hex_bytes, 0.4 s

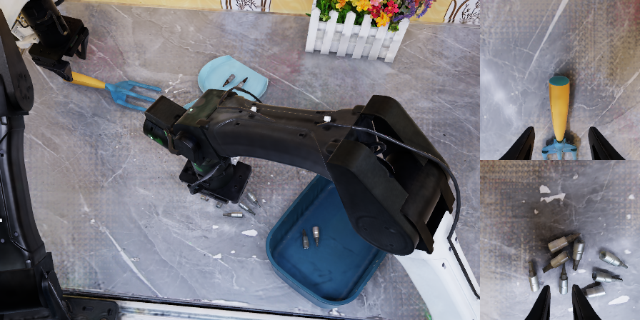R -38 688 363, 6 99 16, 91 1 -41, 22. L -349 666 645, 4 99 10, 32 -11 94, 55. Camera 726, -1 85 53, 100 1 0

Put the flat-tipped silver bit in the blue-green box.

7F180E8577E87F87FBC15800800800800800800645
